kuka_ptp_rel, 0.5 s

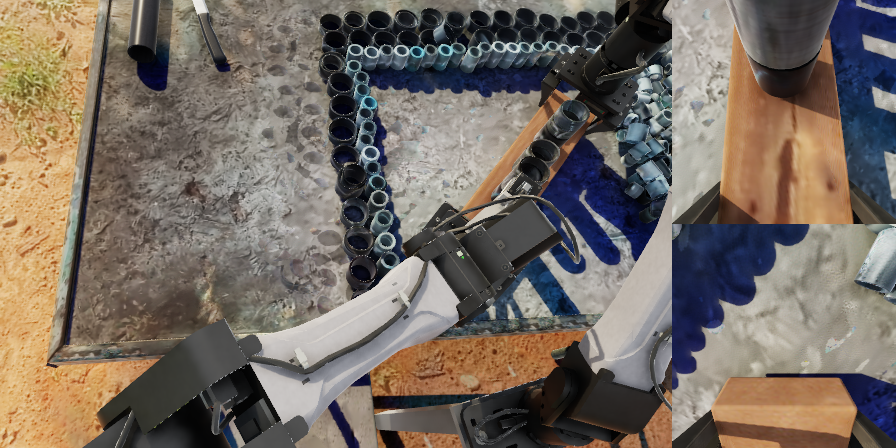R joints -29 133 109 -62 3 24, 402 -540 31, 3 -6 -100, -81 -59 1, 76. L joints -72 150 127 -27 -10 -15, 228 -301 28, 35 -54 -76, -82 -57 3, 76. Camera 79 12 605, 34 -22 -91, -26 -96 13

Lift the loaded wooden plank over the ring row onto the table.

R: PTP_REL {A1 0.10, A2 -0.14, A3 -0.29, A4 0.33, A5 0.36, A6 0.03}
R: GRIP(63.2)
L: PTP_REL {A1 0.03, A2 -0.11, A3 -0.11, A4 0.15, A5 0.27, A6 0.15}
L: GRIP(63.1)
